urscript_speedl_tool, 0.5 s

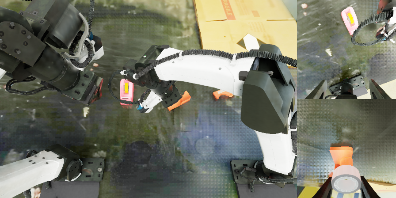R 86 539 282, 38 90 19, -46 1 89, 43. L -163 367 211, 10 97 22, 90 0 -43, 68. Camera 595, 0 89 45, 100 0 0

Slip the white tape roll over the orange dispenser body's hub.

speedl(in_tool([0.005, 0.001, 0.010, 0.00, 0.00, 0.00]), a=5) # right
rq_move(255) # right
speedl(in_tool([0.000, 0.000, 0.000, 0.00, 0.00, 0.00]), a=5) # left
rq_move(67) # left
